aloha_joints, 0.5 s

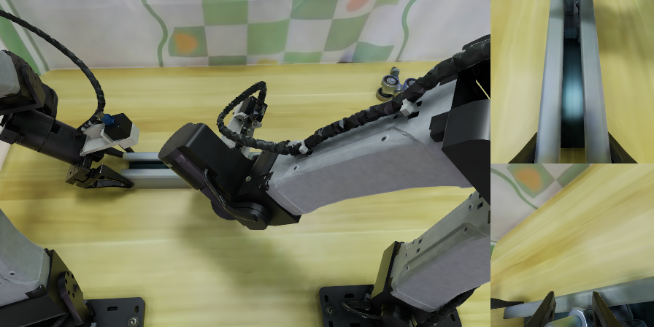R joints 61 89 35 8 39 73, 260 25 69, 81 17 -56, -20 -82 -53, 37. L joints 15 105 53 -54 43 113, 252 178 25, -3 -71 -71, -100 4 0, 55. Camera -87 -3 554, 54 -4 -84, -5 -100 2
[0.258, 1.834, 0.921, -0.940, 0.743, 1.976, 0.59, 1.069, 1.556, 0.604, 0.143, 0.677, 1.282, 0.40]

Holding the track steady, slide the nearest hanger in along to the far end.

[0.258, 1.834, 0.920, -0.939, 0.742, 1.976, 0.14, 1.176, 1.794, 0.857, 0.099, 0.801, 1.409, 0.42]
